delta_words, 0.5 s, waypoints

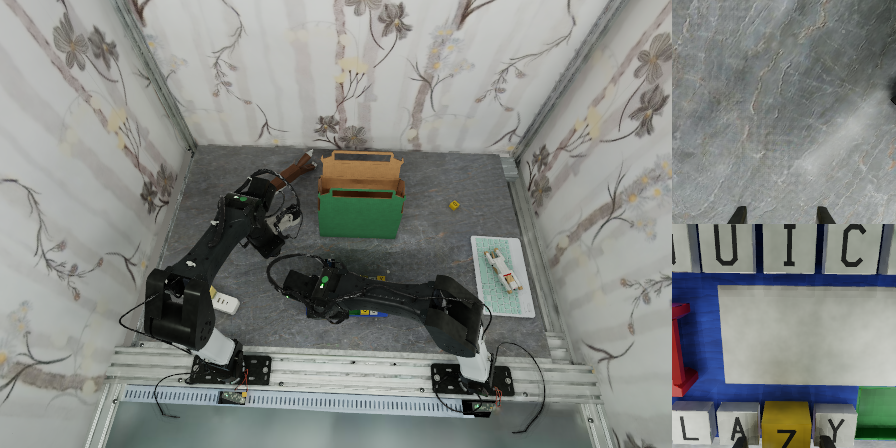R -20 919 273, -2 99 16, 100 2 -1, 33. L -172 858 422, 14 99 10, 67 -2 -74, 34. Camera 974, 0 86 50, 100 0 0

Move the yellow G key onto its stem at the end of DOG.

R right 3 up 50 away 1 tipaway 0 close 1 L right 0 tipaway 0 open 1
